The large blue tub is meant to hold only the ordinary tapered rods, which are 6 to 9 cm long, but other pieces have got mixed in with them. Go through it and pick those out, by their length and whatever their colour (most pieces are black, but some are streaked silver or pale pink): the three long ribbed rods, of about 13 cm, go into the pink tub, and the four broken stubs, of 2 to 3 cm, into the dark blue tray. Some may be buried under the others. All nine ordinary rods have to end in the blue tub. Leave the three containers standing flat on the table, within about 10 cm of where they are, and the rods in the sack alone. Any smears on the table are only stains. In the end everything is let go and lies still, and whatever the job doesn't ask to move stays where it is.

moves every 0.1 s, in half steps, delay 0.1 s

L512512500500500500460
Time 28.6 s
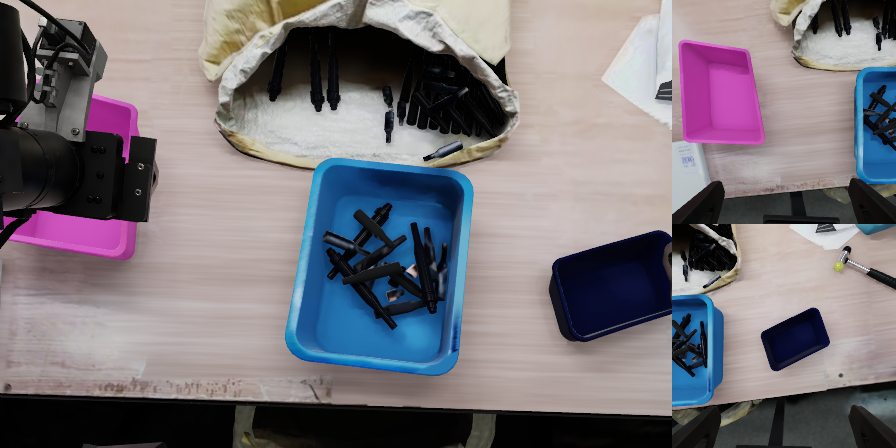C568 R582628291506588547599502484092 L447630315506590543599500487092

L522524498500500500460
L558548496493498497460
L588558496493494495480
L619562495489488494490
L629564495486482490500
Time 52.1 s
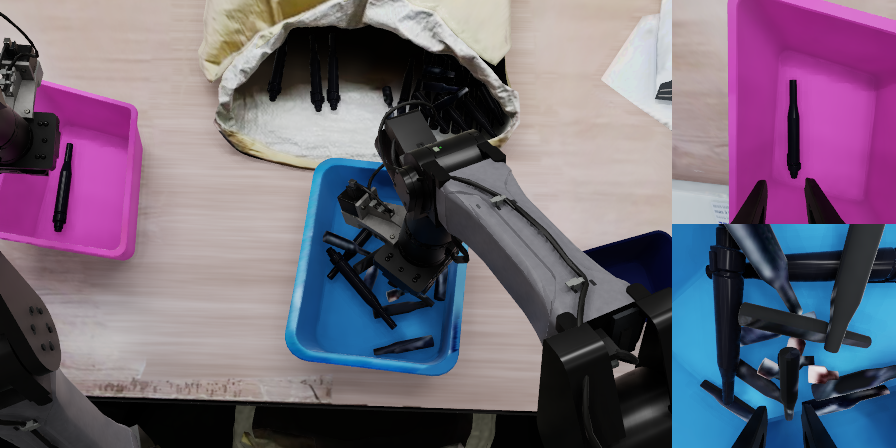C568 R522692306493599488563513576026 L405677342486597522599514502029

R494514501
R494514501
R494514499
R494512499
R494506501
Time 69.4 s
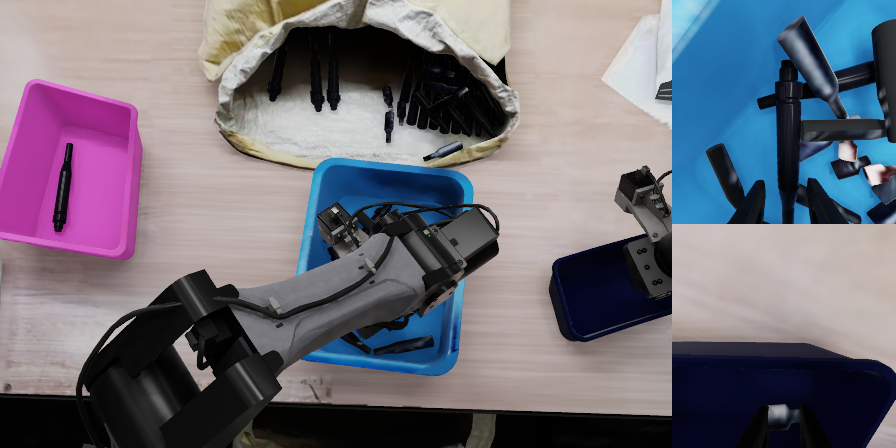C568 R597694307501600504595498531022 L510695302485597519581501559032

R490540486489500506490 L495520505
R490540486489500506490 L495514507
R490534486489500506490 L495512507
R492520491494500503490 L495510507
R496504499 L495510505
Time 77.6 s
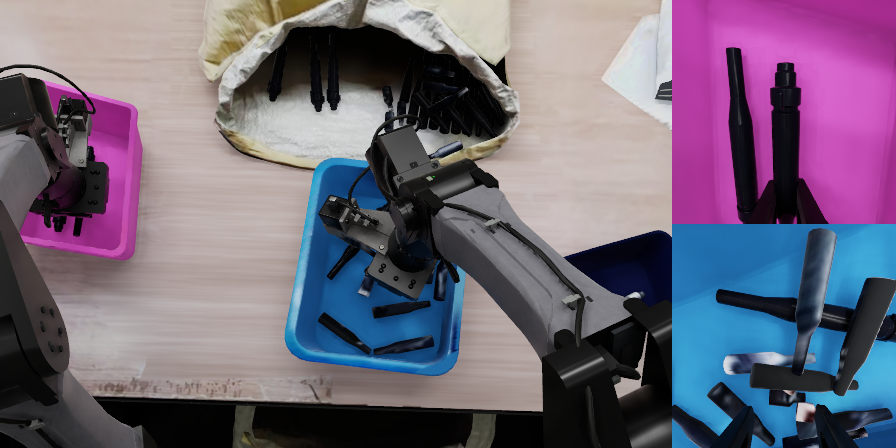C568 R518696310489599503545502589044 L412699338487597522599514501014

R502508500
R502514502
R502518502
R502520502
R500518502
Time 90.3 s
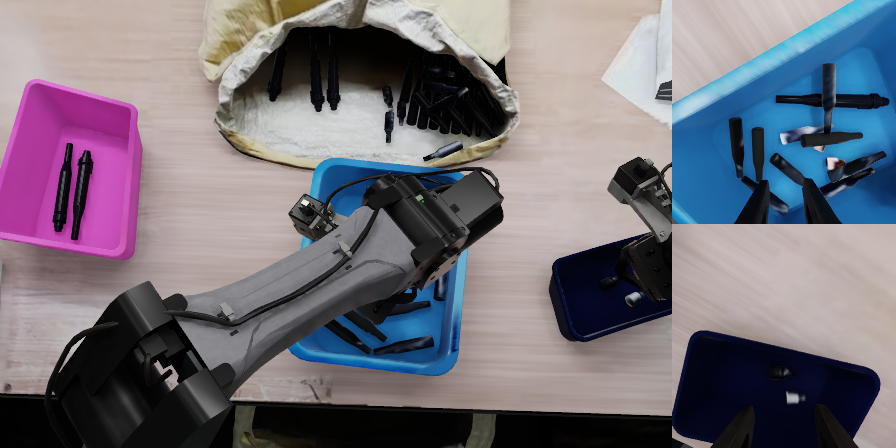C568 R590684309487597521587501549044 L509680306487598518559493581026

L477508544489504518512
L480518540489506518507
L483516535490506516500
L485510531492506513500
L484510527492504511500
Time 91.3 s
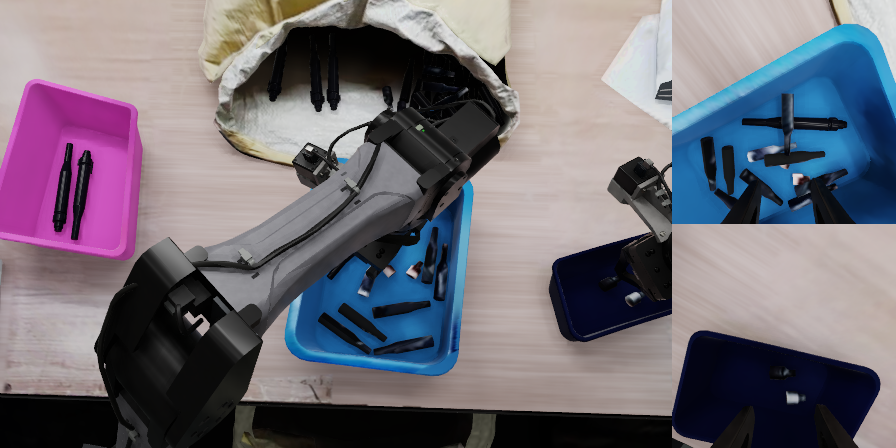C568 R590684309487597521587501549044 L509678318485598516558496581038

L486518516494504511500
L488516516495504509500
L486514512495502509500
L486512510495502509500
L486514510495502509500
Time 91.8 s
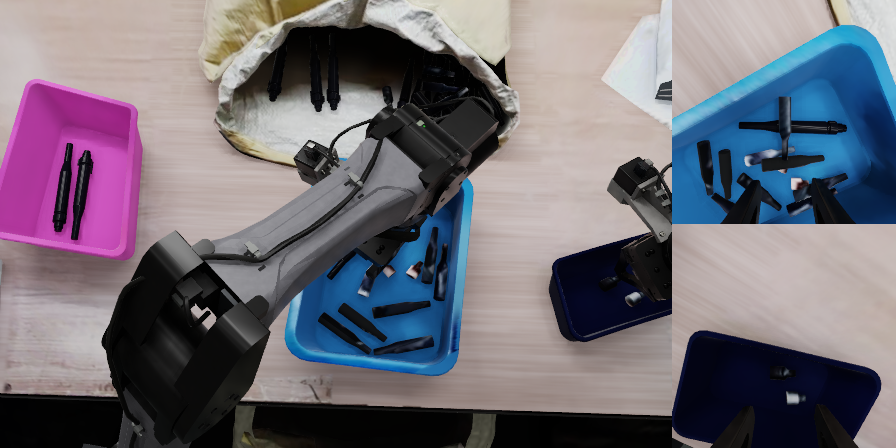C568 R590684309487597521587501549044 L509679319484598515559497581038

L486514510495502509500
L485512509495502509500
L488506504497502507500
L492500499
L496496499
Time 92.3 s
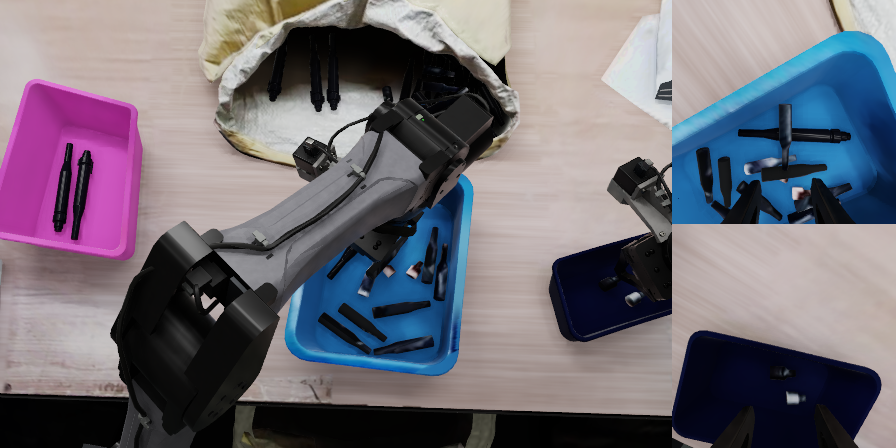C568 R590684309487597521587501549044 L508681320482597513560500580038

L496496501
hold
hold
hold
hold
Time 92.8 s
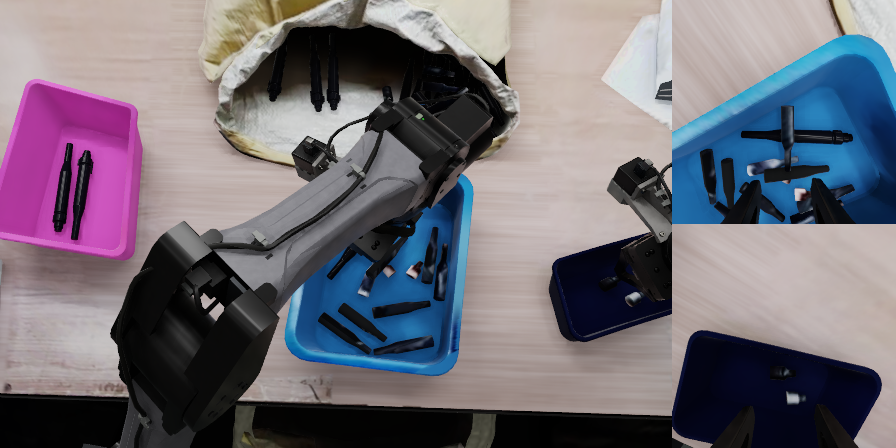C568 R590684309487597520587501549044 L507681320481597513560501580038

hold
L502512500500500500492
L504524499500500500492
L504546497500500500495
L504562497
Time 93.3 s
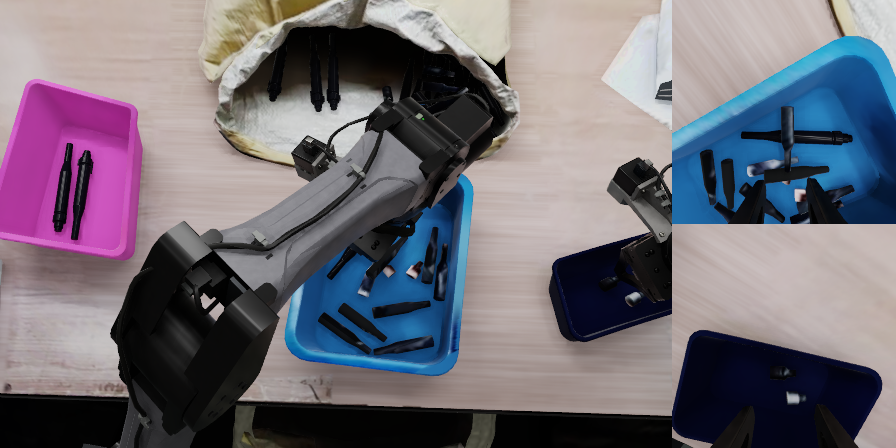C568 R590684309487597520587501549044 L507681320481597513560501580031

L506572497
L511560502
L513550506503502495500
L513544506505502495500
L511542504
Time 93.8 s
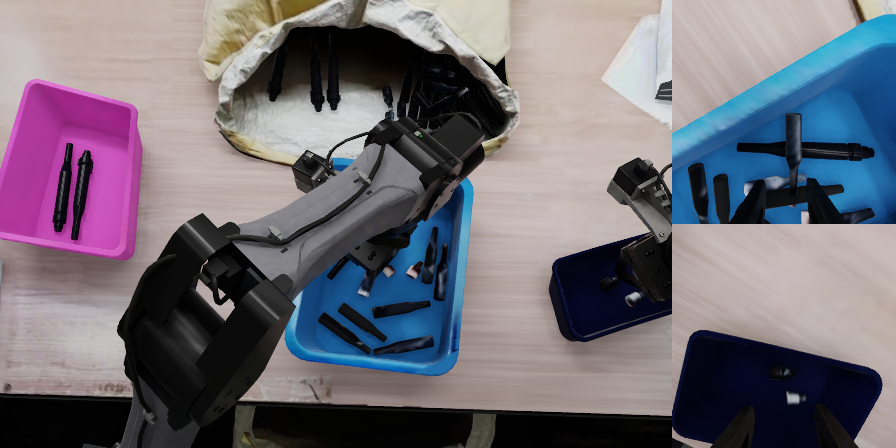C568 R590684309487597520587501549044 L506689320479597512560503580031

L509542503
L509540503
L508536501
L508536499
L506536499
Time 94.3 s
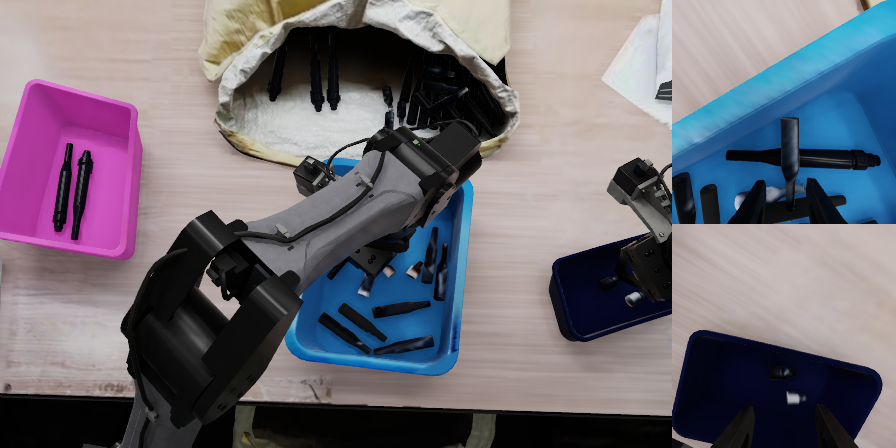C568 R590684309487597520587501549044 L507693320480597513560501580031

L506534499
L506528499
L506524499
L504522497
L504522497
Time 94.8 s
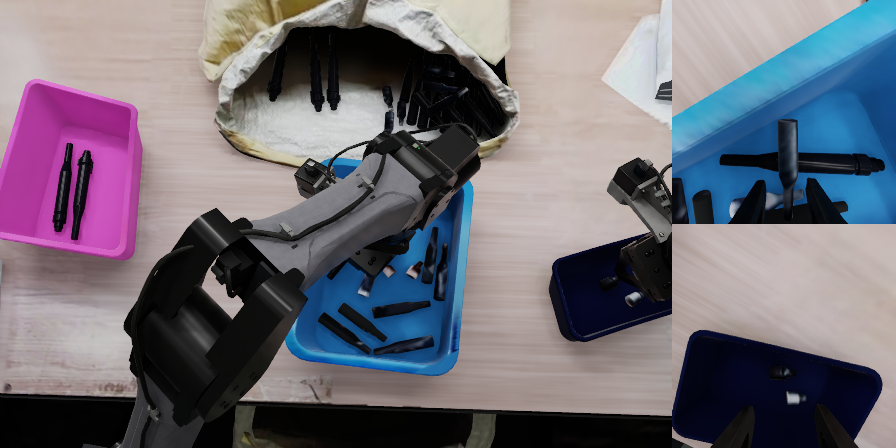C568 R590684309487597520587501549044 L507695320480597513560501580031

L504522497
L504516497
L506510499
L506504499
L504502499
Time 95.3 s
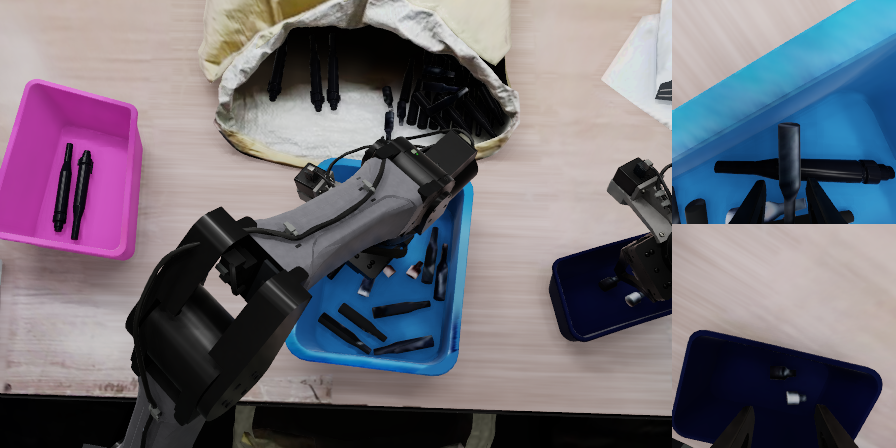C568 R590684309487597520587501549044 L507697320481597514560501580031

hold
hold
hold
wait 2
L499500496498500500469
L500500498498500500469
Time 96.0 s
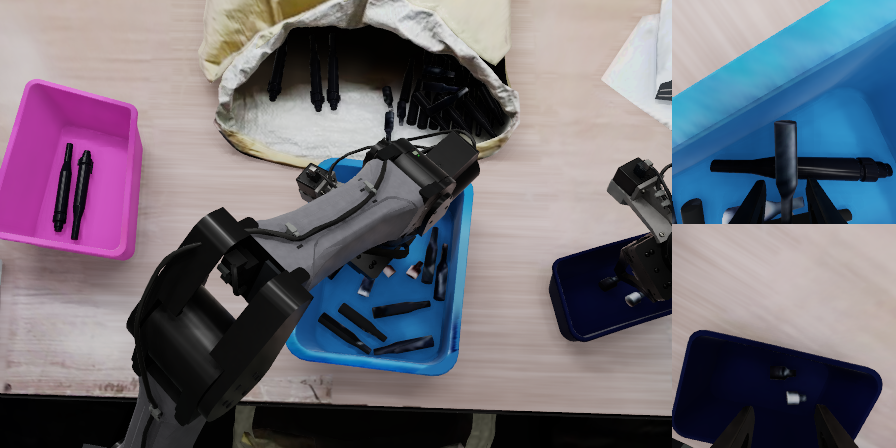C568 R590684309487597520587501549044 L507698320481597514560500580022

L500500498498500500487
L500500498498500500487
L500500498498500500487
L500484498
L500468498
L502434489498500498490
L508402485495500495490
L521394456487498482490
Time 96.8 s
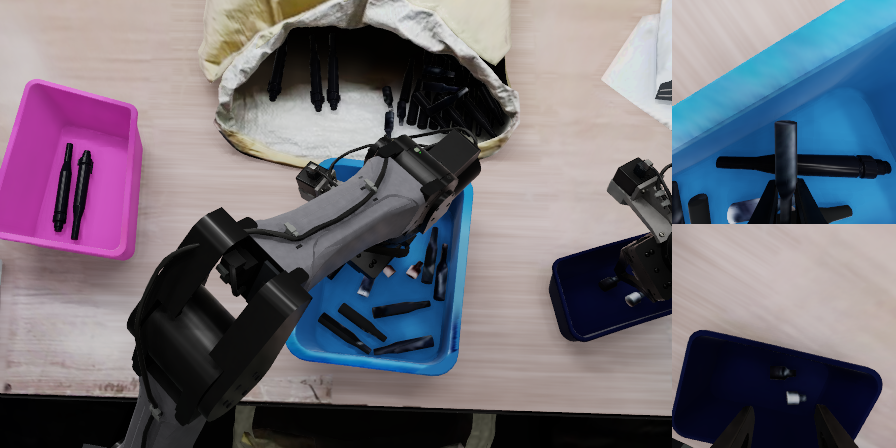C568 R590684309487597520587501549044 L507694320480597513560502580014

L533394428481498469490
L542414398471498458490
L550432384468496453490
L547472381469494457490
L546502385469494462490
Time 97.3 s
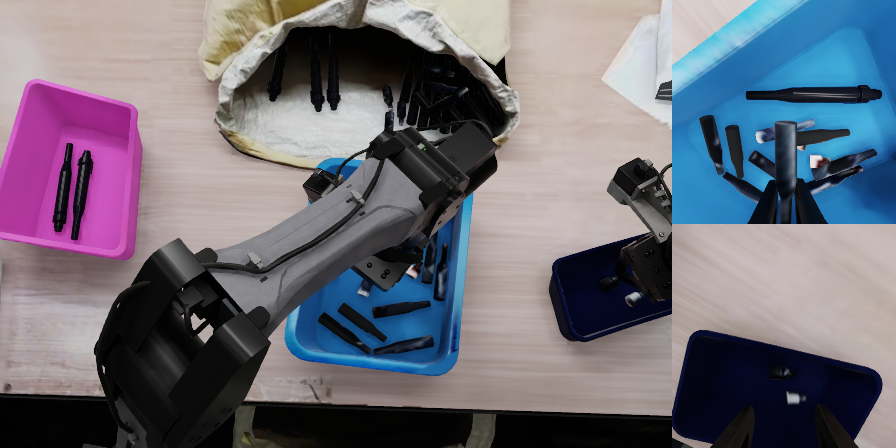C568 R590685309487597520587501549044 L513684305496600500562502578014

L544522422481492471490
L546528458493492473490
L539516490500492476490
L535506500502492477490
L532492507503492479490
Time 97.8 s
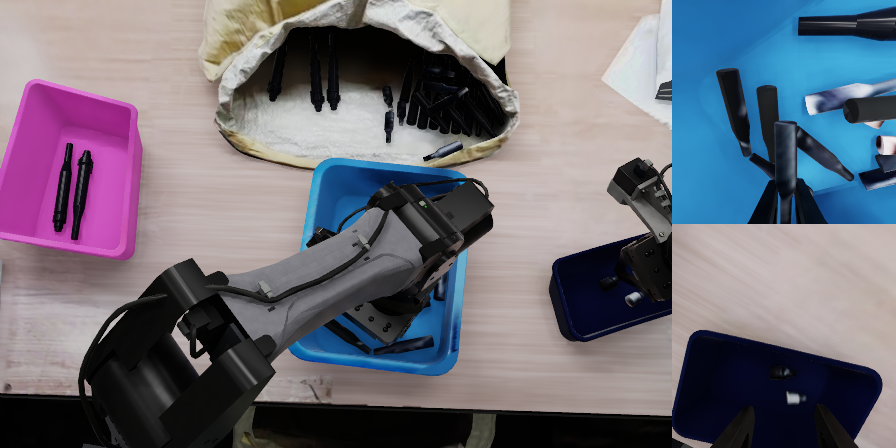C568 R590685309487597520587501549044 L516693294502600491562506578014

L527488504501494482490
L520484501500494486514
L518484499500494486514
L516484497500494488511
L516484497500494488500
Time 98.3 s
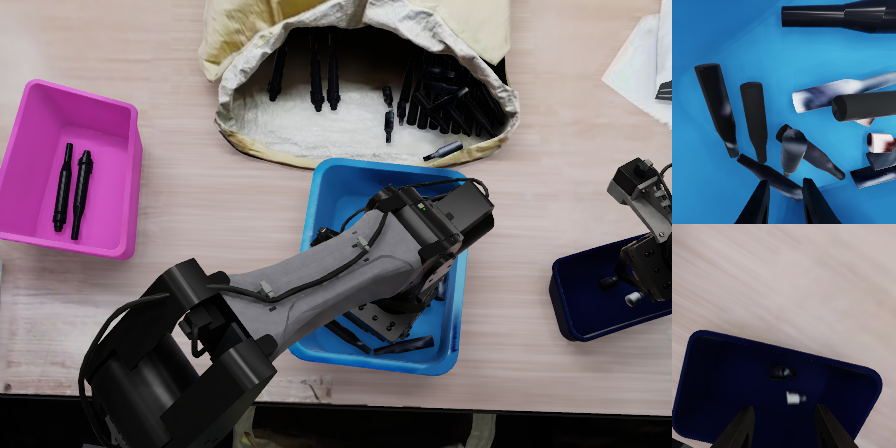C568 R590685309487597520587501549044 L517694295504600492562504578026

L514482498500496488500
L512482500500496490500
L508466501501498494500
L504454501
L500436512505520503500
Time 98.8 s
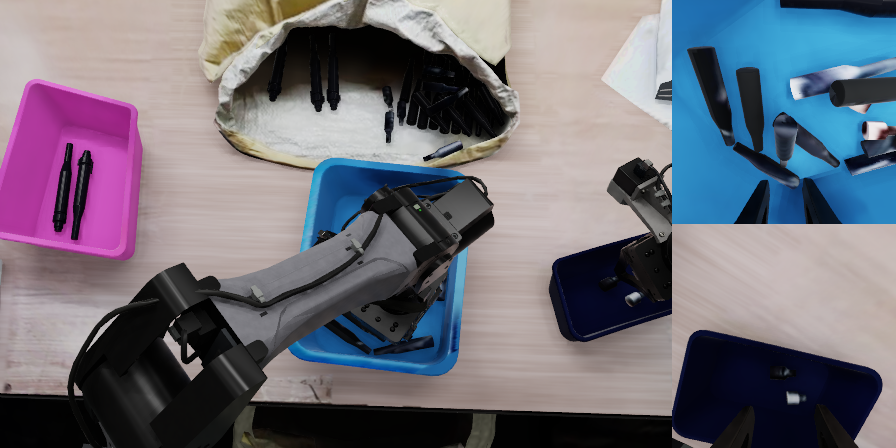C568 R590685309487597520587501549044 L519692295509599492560501580026

L496418523507542507500
L487424543512568512511
L472446553513588520511
L457476562517598528507
L453502569520602533500
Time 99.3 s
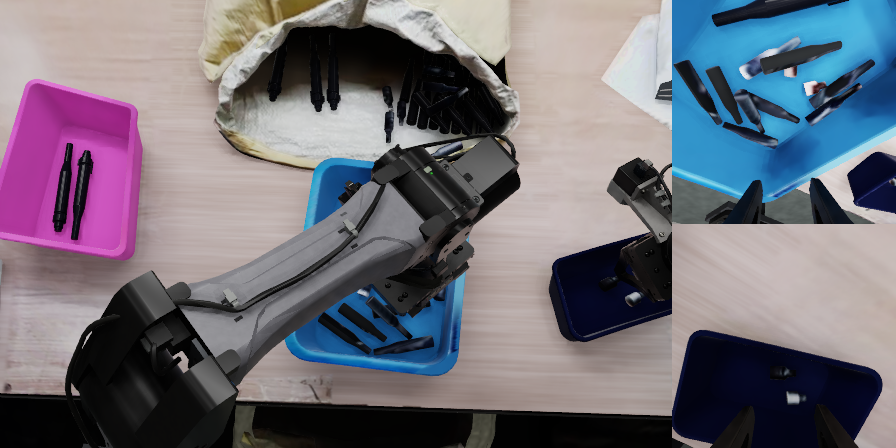C568 R590685309487597520587501549044 L523676302512599498583491555037

L453514569521606531500
L459514574523608527500
L467510580526608520500
L474512589529608516500
L484514598530608509500
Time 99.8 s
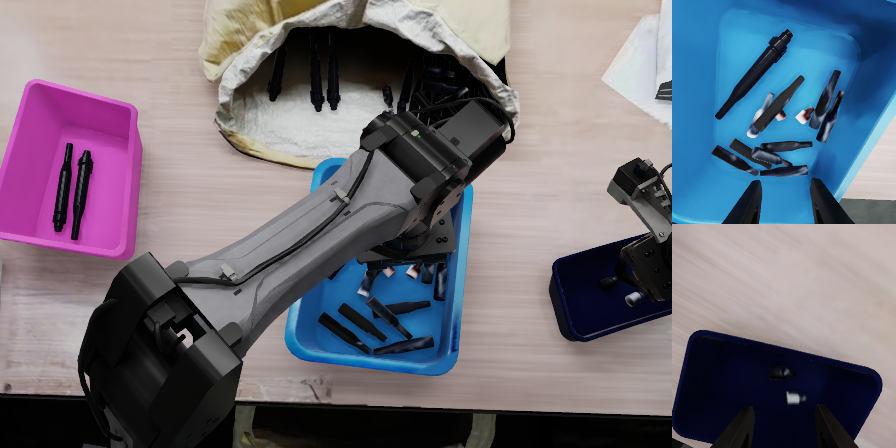C568 R590685309487597520587501549044 L518676311505600505600495504037

L489518603531606505500
L490526599529596503500
L491534593525586502500
L496542574519566503500
L501548557511548504500
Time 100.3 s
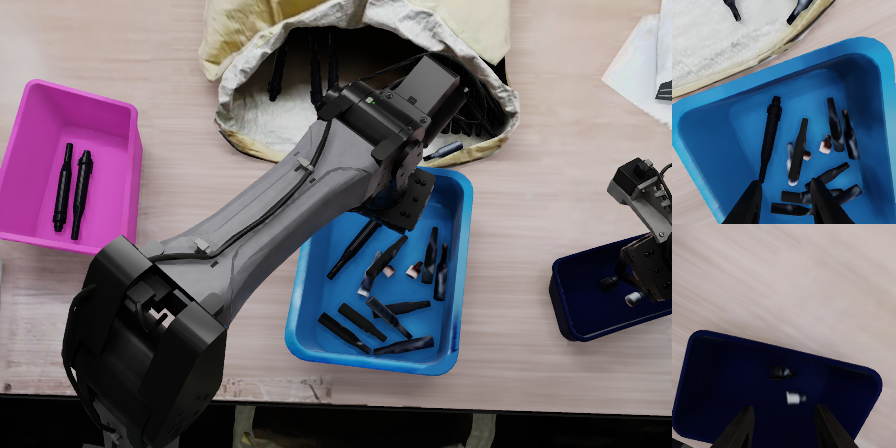C568 R590685309487597520587501549044 L515675326512598516588497452037

L506546536507530503500
L508538525503520504500
L505530519500512502500
L503528520500508502500
L503526518500506502500
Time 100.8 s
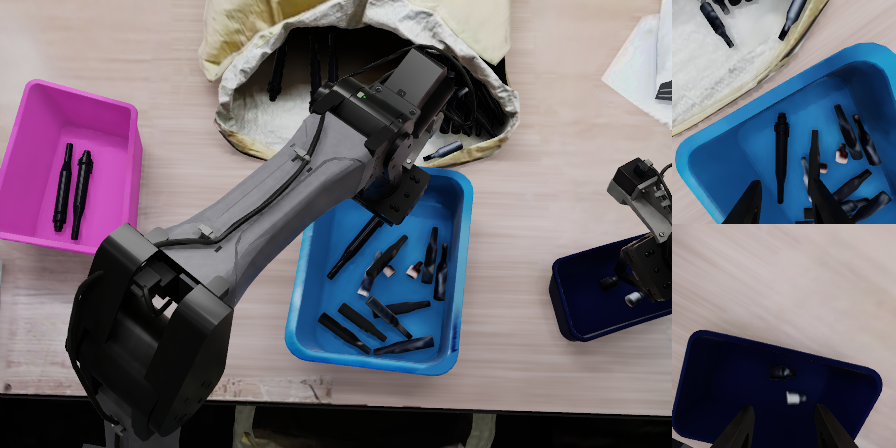C568 R590685309487597520587501549044 L515678330514598517580499440037

L503526520500506502500
L501522516
L502510512
L503498508
L505492503
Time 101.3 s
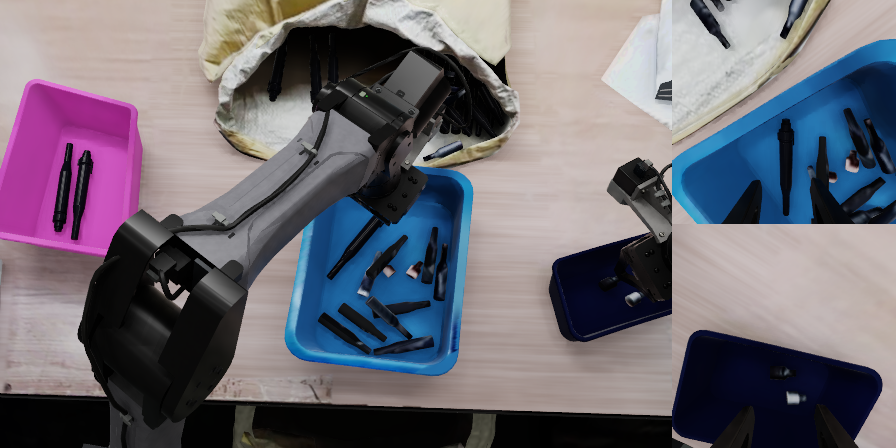C568 R590685309487597520587501549044 L515682331513598516578500438037

L505494503
L502494502
L502494502
L502494502
L502494502
L502494502
L500496500
hold
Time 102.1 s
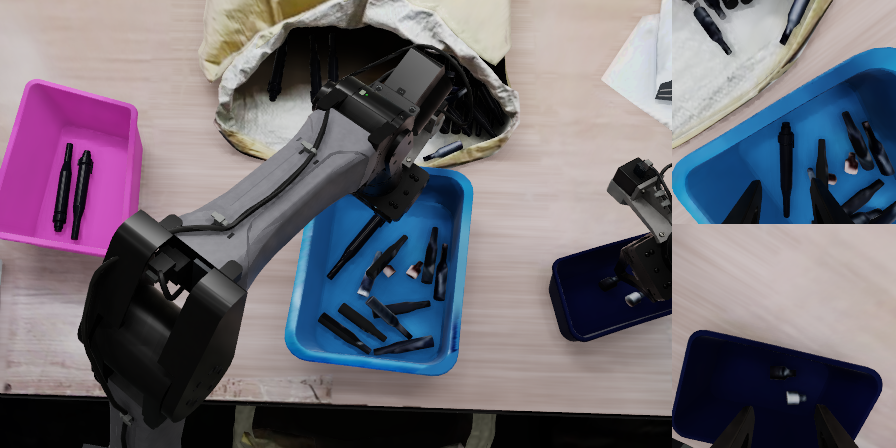C568 R590685309487597520587501549044 L515681332514598517578500437037

hold
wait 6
L500516498500500500492
L502532500500500500492
L504558499500498500495
L502576498
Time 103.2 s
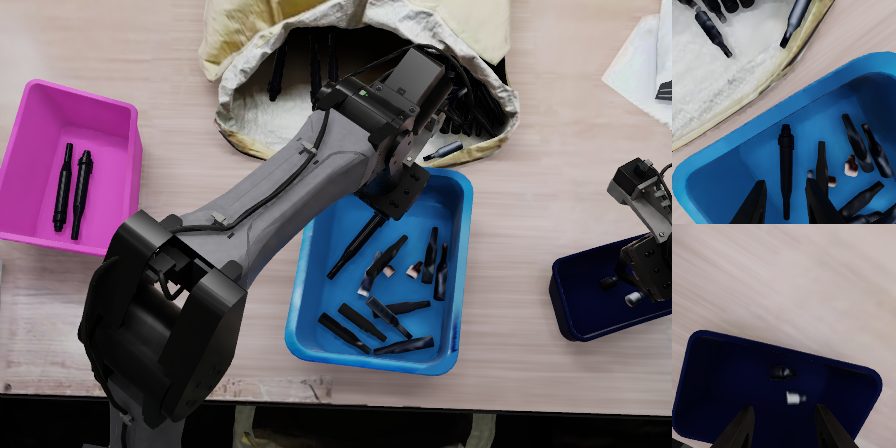C568 R590685309487597520587501549044 L516682332514597518578500437030

L502582498
L506568501
L507558503
L506550501
L504550497
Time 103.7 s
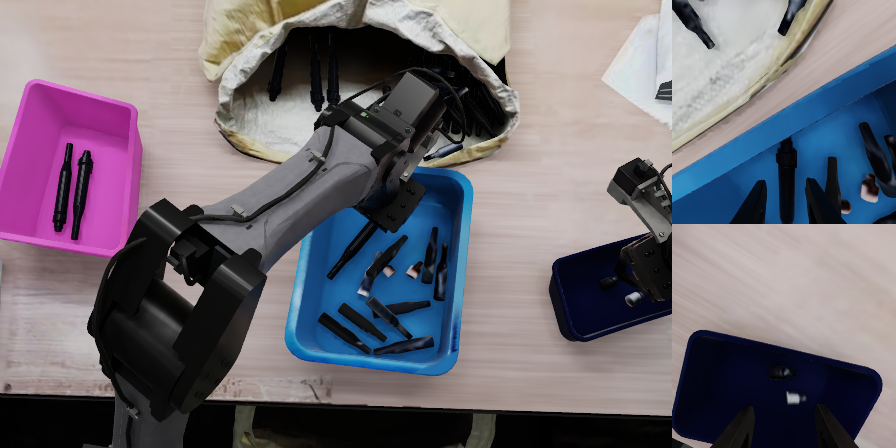C568 R590685309487597520587501549044 L516692333514597518578500437030

L501550496
L499548496
L499544494
L499542492
L499544492
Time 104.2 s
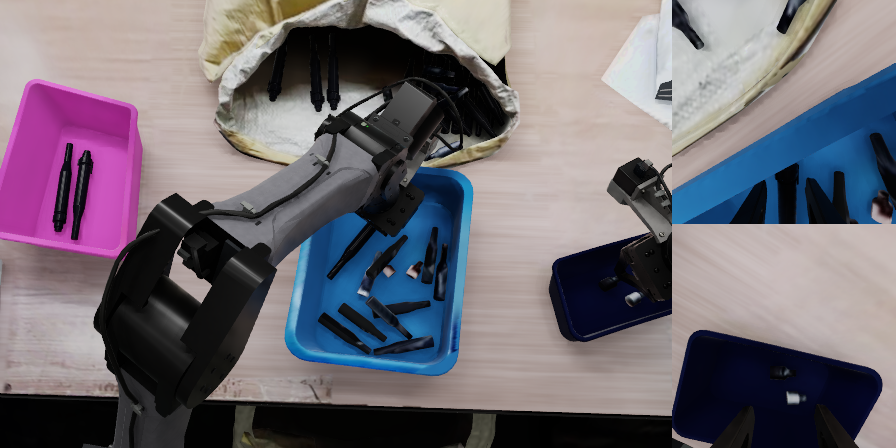C568 R590685309487597520587501549044 L516696333515597518578500437030

L497542492
L496538490
L496532490
L498528490
L496528490
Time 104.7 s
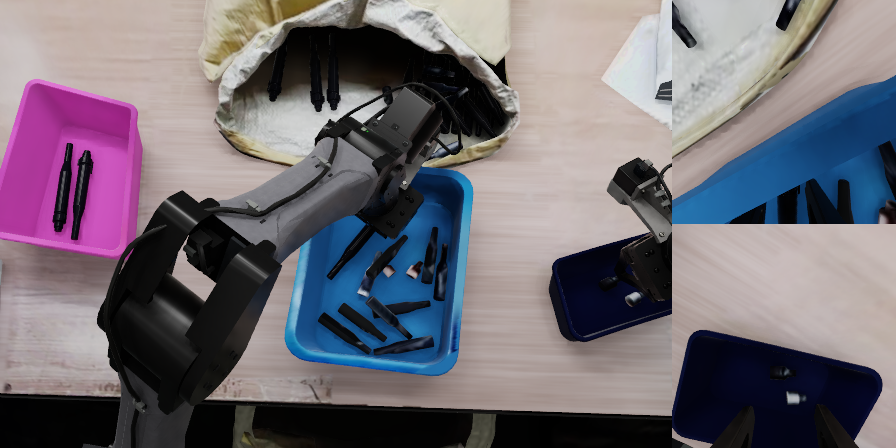C568 R590685309487597520587501549044 L516698333515597519578500437030

L496528488
L494526491
L497514494
L500504500
hold
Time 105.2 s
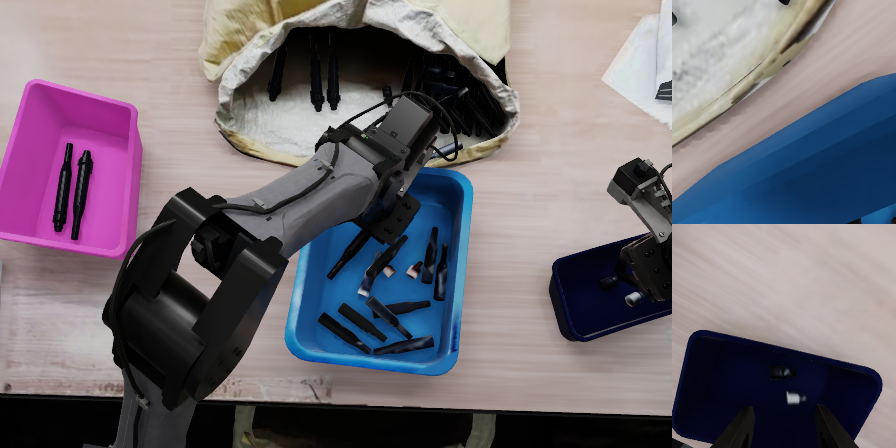C568 R590685309487597520587501549044 L515702332514598517579500438030

hold
hold
hold
L500500498500502502470
L500500498500502502470
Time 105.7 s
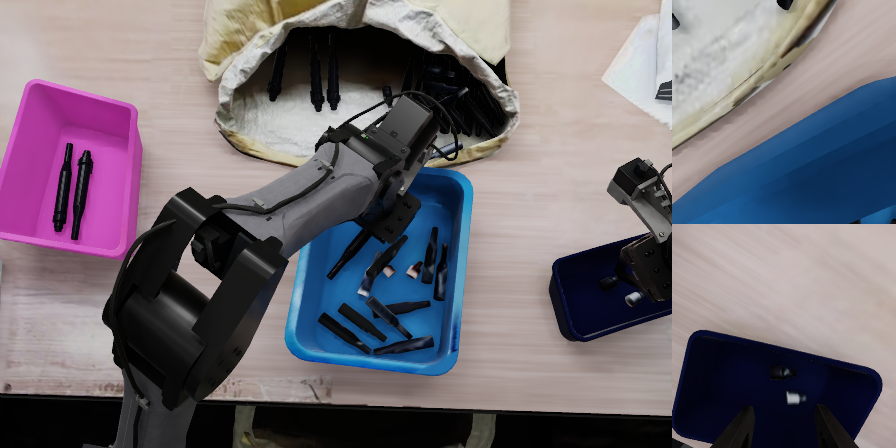C568 R590685309487597520587501549044 L515702333514597517579500438022

L500500498500502502486
L498500498500500502486
L498500500500500502487
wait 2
R494496499500500500506
R490490500500500500506
R472480501500496500500 L498482500
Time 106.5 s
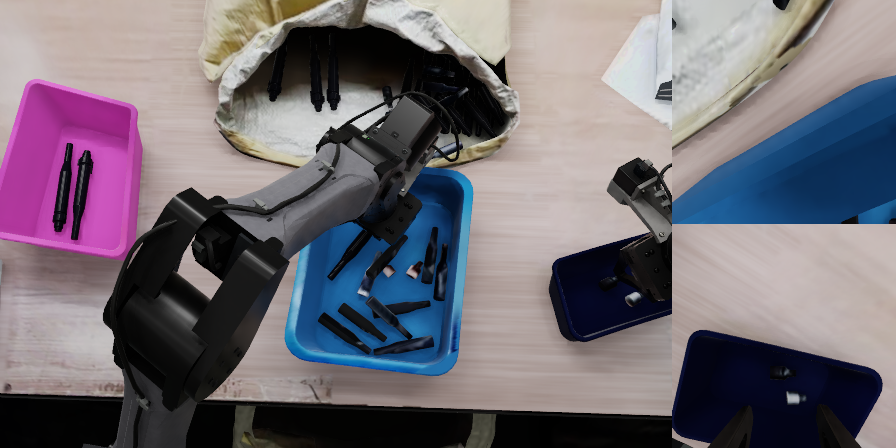C568 R590685309487597520587501549049 L516702332514597517579500438014

R458470503500494498500 L498466500
R428460504495486497500 L498420500
R411450500495482495500 L501372504
R401444502495476493500 L486348510504498497490
R401442500494472491500 L463344508503496495490
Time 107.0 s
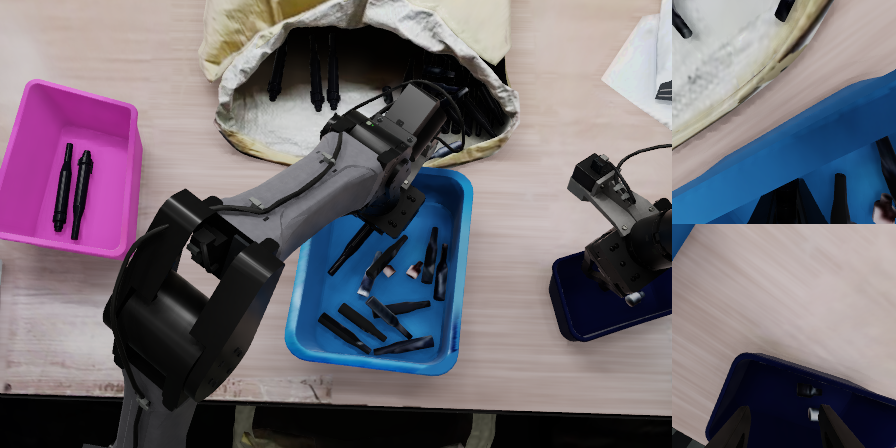C568 R576683311486598515580503560049 L517693334513598516579500438014

R400448498492468489500 L406370507499488496490
R400454496492466487500 L359396515497480496490
R399466492490466486500 L327422522497472494490
R401478492487466484500 L323440519494472491490
R403490492485466484500 L331458510494472489490
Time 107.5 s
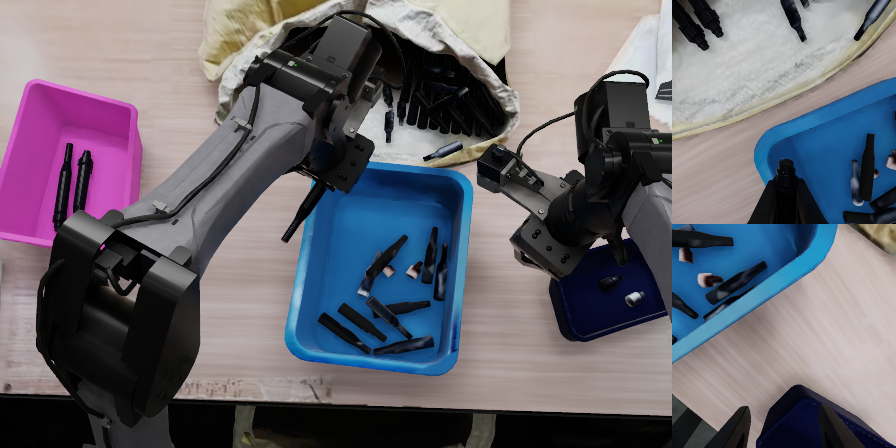C568 R555676313488599510563500578049 L495678340511598519587500451014

R406498493483466483500 L340464510495472485490
R410502493485470484500 L343466508497472484490
R412502494489474484500 L346464511499472482490
R426506492491482485500 L348466513501474482490
R436508492492486487500 L351468517503474483490
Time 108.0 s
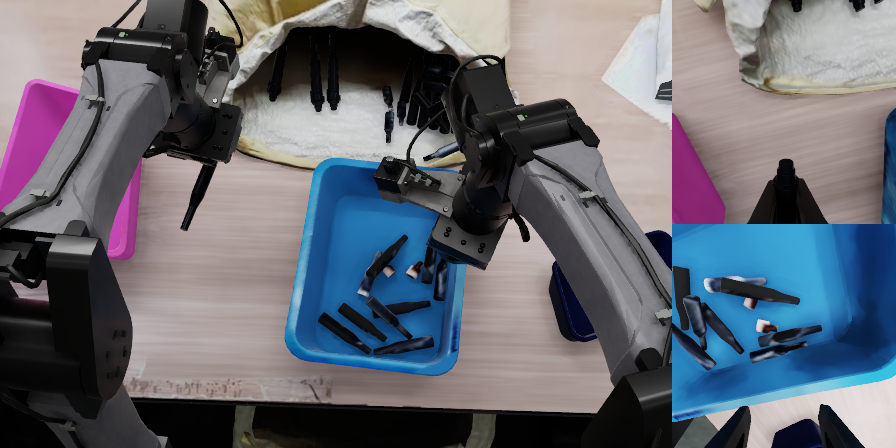C568 R533677314494600502541501591049 L459677345510598518597494476014

R455510495494494489500 L356472524503478483490
R465512496494500491500 L359484531504482485490
R481510495495502493500 L381500526502488486490
R489508496497504494500 L401508516500494488490
R500502498497504496500 L443504509502502488490
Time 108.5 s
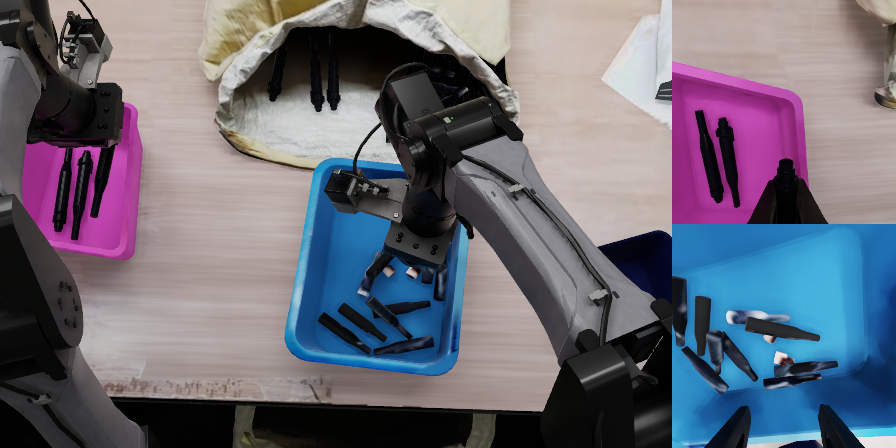C568 R523681313498600499535502594049 L424678351511597520599490497014

L469500509504506489490
L493492505505508491490
L501484506505506491490
L501480506507504493490
L501480506507504493490
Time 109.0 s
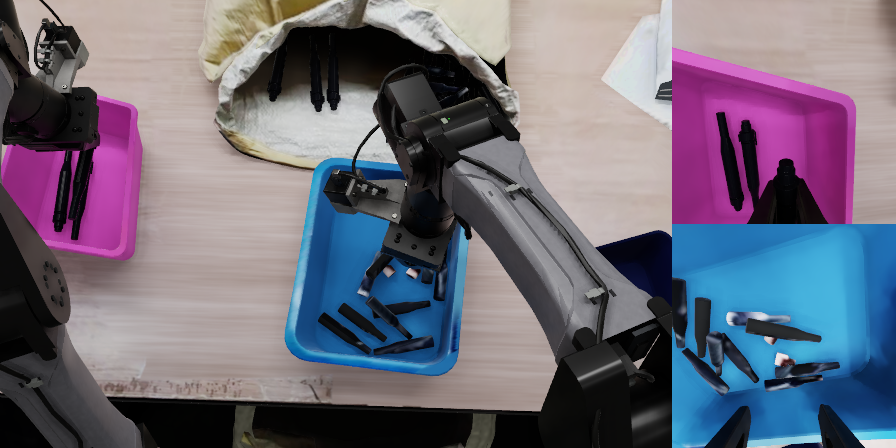C568 R523681313498600499536502593049 L420681351512597520599488496014

R502498498 L503480504505504493490
R501498496 L503480504505502493490
R501498494 L500482502505502493490
R499500496 L500488500
L501494496
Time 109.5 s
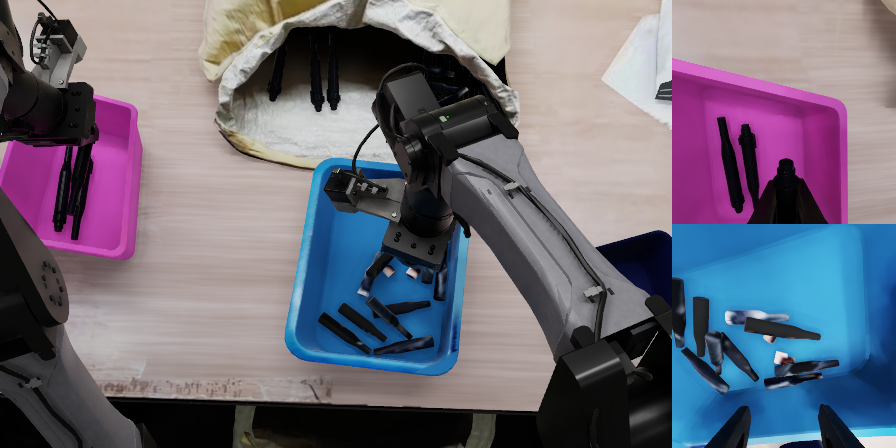C568 R524681313499600498537502593049 L420679352515597522599486495014

L502494498
L502494500
L500494500
L500496500
L500496500
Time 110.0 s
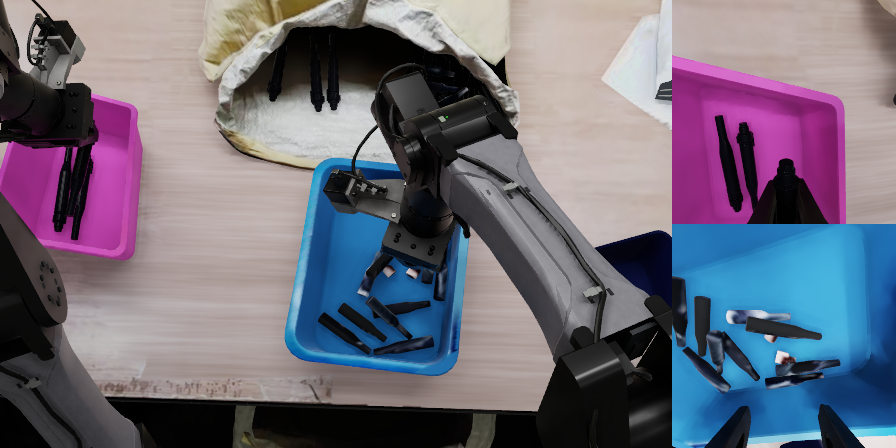C568 R523681313499600498537502593049 L420679352516596521599485494014

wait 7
R500514500500500500492 L503512504
R500530500500500500492 L503528508
R500556500500500500495 L503554508
R502574500 L503574508
R500578502 L502578510
R497558509 L500564514
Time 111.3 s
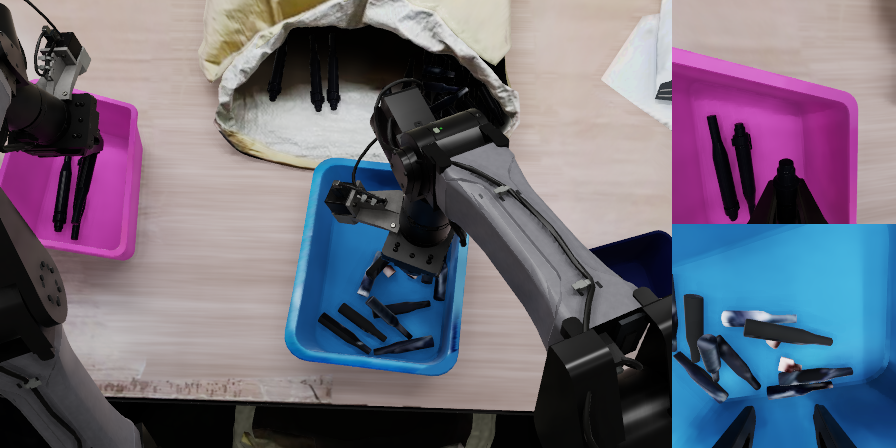C568 R524689311501600495537505593043 L421685350517597520599484494014

R496546513509500503500 L499560516
R496540513509500503500 L500562514
R498540511506500501500 L502564510
R499538508 L503564508
R499534506 L503564506
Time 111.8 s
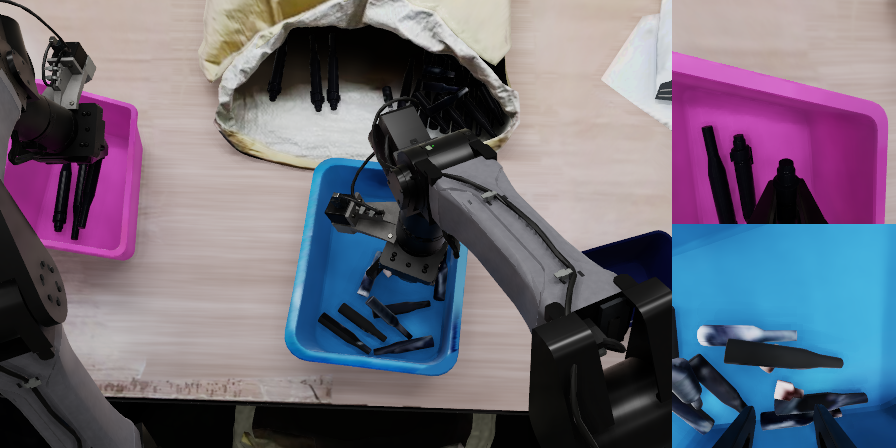C568 R524695312500600497537503593043 L420689352516596523599485494014

R500530502 L505560505
R500528502 L505560503
R500530502 L505560503
R500530502 L506560501494498499490
R500524500 L506554499494498499490
